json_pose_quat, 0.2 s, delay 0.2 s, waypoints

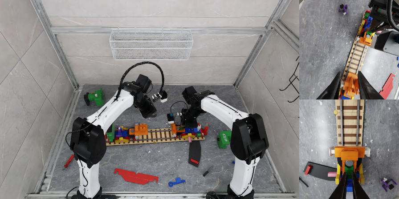R 347 -121 102, -1 24 -97, 100 8 1, 12. L 377 42 185, 16 -45 -88, -92 -39 2, 36. Camera -120 65 888, 64 -1 -77, 0 -100 1
{"right": {"position": [0.347, -0.121, 0.102], "rotation": [0.087, -0.674, -0.729, -0.086], "gripper": 0.012}, "left": {"position": [0.377, 0.042, 0.185], "rotation": [0.145, 0.809, -0.534, 0.197], "gripper": 0.036}}

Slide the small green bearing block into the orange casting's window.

{"right": {"position": [0.347, -0.118, 0.110], "rotation": [0.094, -0.673, -0.728, -0.089], "gripper": 0.000}, "left": {"rotation": [0.145, 0.807, -0.537, 0.198], "gripper": 0.035}}
